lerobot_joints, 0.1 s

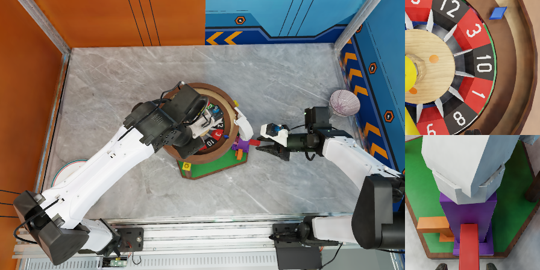R joints -2 90 44 -28 -54 -71, 286 -182 86, 20 79 -58, 97 -23 1, 28. L joints -44 96 92 -67 5 15, 261 38 202, 17 -29 -94, -87 -50 -1, 0. Camera 33 21 837, 36 -1 -93, -3 -100 0
{"right_j1.pos": -2.3, "right_j2.pos": 90.0, "right_j3.pos": 43.9, "right_j4.pos": -28.3, "right_j5.pos": -53.5, "right_j6.pos": -70.6, "right_grip.pos": 30, "left_j1.pos": -44.0, "left_j2.pos": 95.6, "left_j3.pos": 91.6, "left_j4.pos": -66.8, "left_j5.pos": 5.3, "left_j6.pos": 15.5, "left_grip.pos": 0}

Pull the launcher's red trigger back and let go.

{"right_j1.pos": -2.3, "right_j2.pos": 90.1, "right_j3.pos": 43.9, "right_j4.pos": -28.2, "right_j5.pos": -53.5, "right_j6.pos": -70.5, "right_grip.pos": 30, "left_j1.pos": -44.0, "left_j2.pos": 95.6, "left_j3.pos": 91.6, "left_j4.pos": -66.8, "left_j5.pos": 5.3, "left_j6.pos": 15.5, "left_grip.pos": 0}
